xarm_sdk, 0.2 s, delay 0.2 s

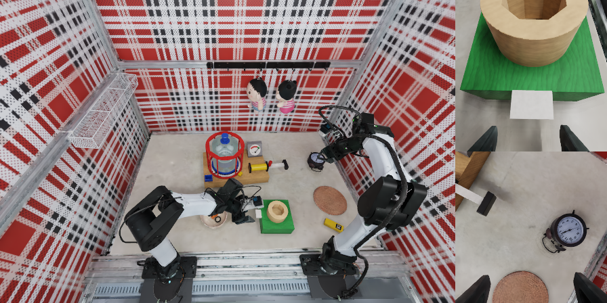R 394 -365 215, 45 22 -87, 55 -83 7, 80. L 186 -24 55, -1 -73 -68, -100 1 0, 60. Camera -140 91 837, 66 -2 -75, -2 -100 1
right.set_servo_cartesian([394.2, -364.9, 215.5, 175.3, -29.7, 35.7])
right.set_gripper_position(726)
left.set_servo_cartesian([186.2, -24.4, 54.8, 179.7, -47.0, -90.1])
left.set_gripper_position(544)

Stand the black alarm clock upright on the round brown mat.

right.set_servo_cartesian([437.1, -382.9, 165.0, 170.2, -33.2, 26.8])
right.set_gripper_position(736)
left.set_servo_cartesian([183.3, -21.1, 78.3, 180.5, -49.6, -91.8])
left.set_gripper_position(543)
